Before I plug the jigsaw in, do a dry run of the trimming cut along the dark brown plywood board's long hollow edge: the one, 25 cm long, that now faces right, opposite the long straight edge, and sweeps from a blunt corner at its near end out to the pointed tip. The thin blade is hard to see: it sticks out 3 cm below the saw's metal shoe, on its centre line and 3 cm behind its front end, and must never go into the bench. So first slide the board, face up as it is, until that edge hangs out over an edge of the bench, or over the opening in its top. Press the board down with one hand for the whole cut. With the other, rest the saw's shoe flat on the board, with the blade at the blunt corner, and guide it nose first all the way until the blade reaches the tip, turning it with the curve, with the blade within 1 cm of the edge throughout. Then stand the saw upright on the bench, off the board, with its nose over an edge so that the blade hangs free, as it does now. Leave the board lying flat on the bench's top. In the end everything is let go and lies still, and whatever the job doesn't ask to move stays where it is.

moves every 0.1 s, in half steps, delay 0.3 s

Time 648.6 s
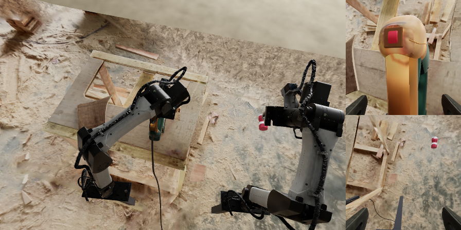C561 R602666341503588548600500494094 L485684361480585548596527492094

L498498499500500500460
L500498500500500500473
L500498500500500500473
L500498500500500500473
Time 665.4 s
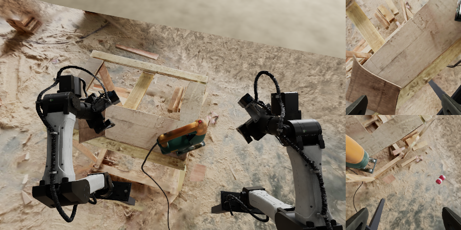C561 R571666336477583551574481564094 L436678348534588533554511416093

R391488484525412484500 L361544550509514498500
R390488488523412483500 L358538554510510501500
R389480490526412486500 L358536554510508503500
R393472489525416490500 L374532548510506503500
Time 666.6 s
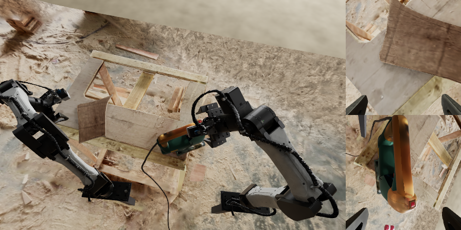C561 R529665330450582527471455584094 L378703367535588531552509415093

R490488491499492504500 L501492496
R491490494499494504500 L501494496
R495494495 L501498496
R498502493 L502500499
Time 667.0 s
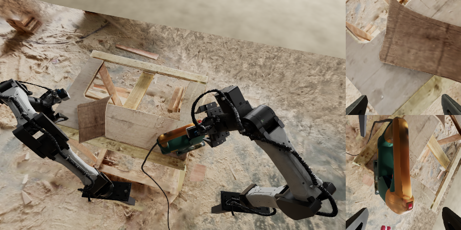C561 R528664330449582527468453582094 L378703366536588531551509414094

R501504496
R501504496
R502504499
hold
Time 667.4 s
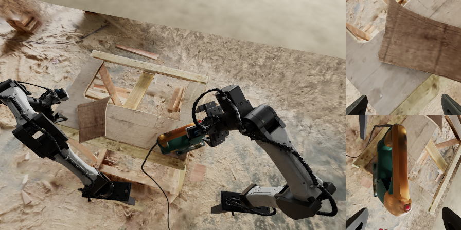C561 R527662330447580526467452581094 L378703366537588530551508414094

hold
hold
hold
R493514504495500497500 L501514498496506507500
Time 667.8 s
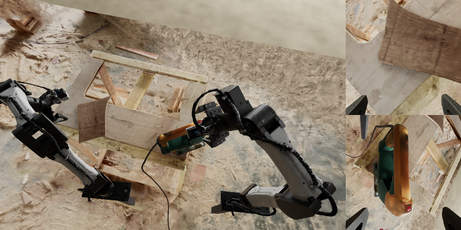C561 R527663329447581526467452582094 L378703366537588530551507414094

R484526506491500496500 L501530496490510514500
R468546510482498491500 L502552494481518524500
R460560512476498490500 L501572490475524533500
R468544510481500495500 L498560493479522532500
R471540507483502495500 L492564492478522536500
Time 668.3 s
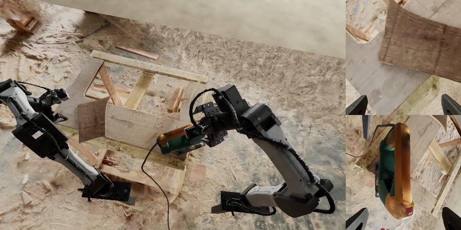C561 R525666330448583523465456583094 L378703366537588529550507414094

R472534505484502498500 L484564490479522540500
R474526504486502498500 L484556490480518536500
R476526506488502499500 L483550494482520537500
R480516505493504502500 L479546494487518536500
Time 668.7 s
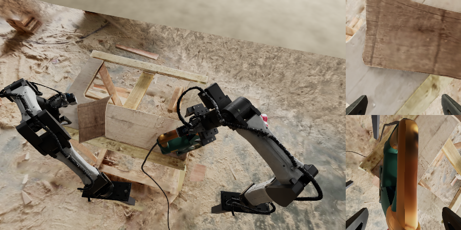C561 R520675332453587512461467586094 L381712365531594516540502409094

R482510504495504503500 L484548492485518533500
R480512505495504503500 L485542494489514528500
R480518507495504503500 L482530497491510525500
R479520509 L484526498494508521500
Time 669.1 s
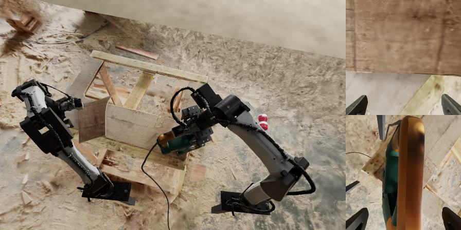C561 R518680332456589507460474588094 L381720364522597506532498405094

R481518508497502503500 L486526496495508519500
R484522506 L490526497495506517500
R484528506494502500500 L490526499496506515500
R484530504494504498500 L490524499496506514500
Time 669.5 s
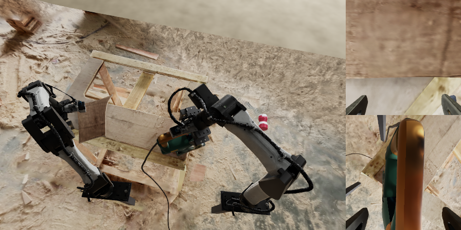C561 R516681332455589505460475588094 L381723363516599502529497404094

R486526505494504498500 L490520497496504514500
R491520504 L493518496495504513500
R495516503 L493516496495504511500
R495514503 L493514496495504511500
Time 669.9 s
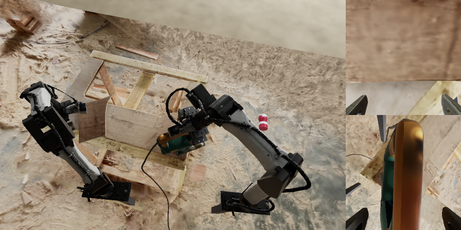C561 R514683333456589504460476588094 L380726364515599502528498404094

R495514503 L493514496495504511500
R497512503 L493514496495504511500
R498506501 L493512496496504509500
R498504501 L494506498498502508500
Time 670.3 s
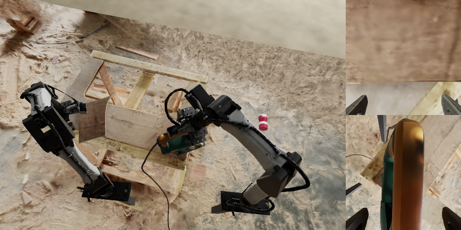C561 R514684333456590504460477589094 L380726364514599502528498404094

L494502498
hold
hold
hold
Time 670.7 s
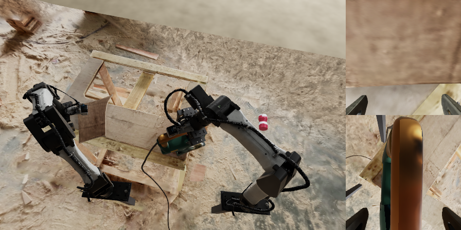C561 R513685333456590504461477589094 L380728363511599500527497404094

hold
R501500498500500500460 L508498502
R501500498500500500460 L513498505
R501500498500500500460 L525498509500502500500
R500498500499500502460 L534498511501504498500
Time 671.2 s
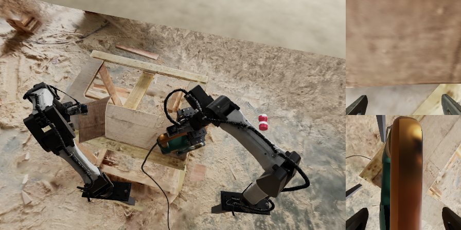C561 R513685333456590504461477589084 L380728363510599500527497404094

R500498500499500502460 L547498518501512498500
R502498501500500500473 L554496522499520496500
R502498501500498500473 L563496527500526494500
R502498501500498500473 L570496526500532494500
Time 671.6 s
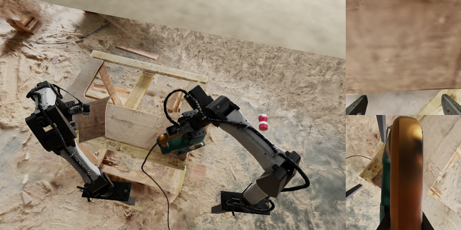C561 R513686333456590504462478590028 L382728365508600500523498403094

L572496525498536491500
L571494521498536491500
L574496517498534491500
L577496512499534489500
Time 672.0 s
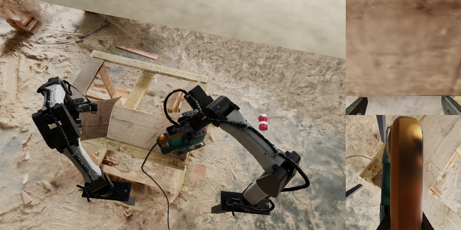C561 R513686333456590504462478590028 L390728370506600499510498401094

L579496506499532489500
L576496501499528489500
L561494497499520489500
L557492494499516489500
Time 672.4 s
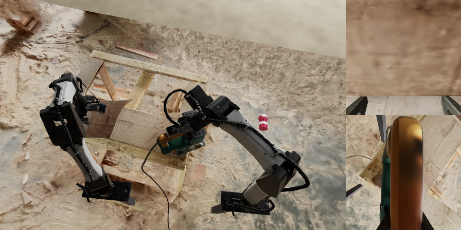C561 R513686333456590504462478590028 L400729374505600498492498400094

L552492491499514489500
L554494491497512487500
L548494490497510487500
L544492489497508487500
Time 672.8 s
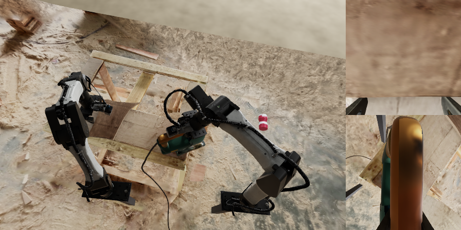C561 R513686333456590504462478590028 L406729375504600497481498402094

L542494488497506487500
L545494487497506487500
L543494486497506487500
L543494486497506487500
